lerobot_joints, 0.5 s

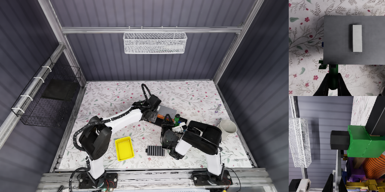R joints 56 115 29 89 64 85, 324 -93 116, 99 -15 -1, -2 -5 -100, 11. L joints -44 104 80 -38 -10 -17, 338 14 110, 45 -19 -88, -42 -91 -2, 15. Camera -123 62 872, 63 -1 -78, -2 -100 0
{"right_j1.pos": 56.0, "right_j2.pos": 115.2, "right_j3.pos": 28.6, "right_j4.pos": 88.5, "right_j5.pos": 63.9, "right_j6.pos": 85.2, "right_grip.pos": 11, "left_j1.pos": -44.4, "left_j2.pos": 104.3, "left_j3.pos": 79.7, "left_j4.pos": -37.6, "left_j5.pos": -9.6, "left_j6.pos": -17.2, "left_grip.pos": 16}

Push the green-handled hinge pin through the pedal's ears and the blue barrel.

{"right_j1.pos": 56.0, "right_j2.pos": 115.2, "right_j3.pos": 28.6, "right_j4.pos": 88.5, "right_j5.pos": 63.9, "right_j6.pos": 85.3, "right_grip.pos": 10, "left_j1.pos": -44.0, "left_j2.pos": 104.9, "left_j3.pos": 80.9, "left_j4.pos": -39.1, "left_j5.pos": -7.9, "left_j6.pos": -17.1, "left_grip.pos": 13}
